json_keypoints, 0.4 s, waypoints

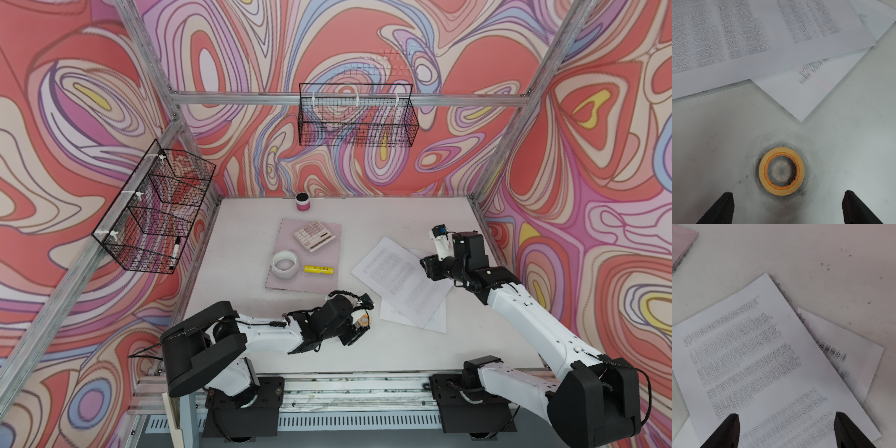R 319 -231 163, 67 19 -72, 27 -96 -1, 56. L 178 -11 59, 36 -65 -67, -87 -49 0, 64. Camera -115 72 873, 63 -2 -78, -2 -100 1
{"right": {"points": [239.1, -253.5, 249.1, 309.0, -194.2, 162.9, 329.0, -267.1, 162.1]}, "left": {"points": [134.2, 67.1, 138.5, 141.4, -31.6, 58.8, 214.4, 9.6, 58.5]}}

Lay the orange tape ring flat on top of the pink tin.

{"right": {"points": [237.9, -255.3, 250.4, 311.1, -197.9, 165.7, 329.5, -271.3, 165.6]}, "left": {"points": [133.6, 66.8, 138.5, 141.4, -31.9, 58.7, 214.5, 9.9, 58.6]}}
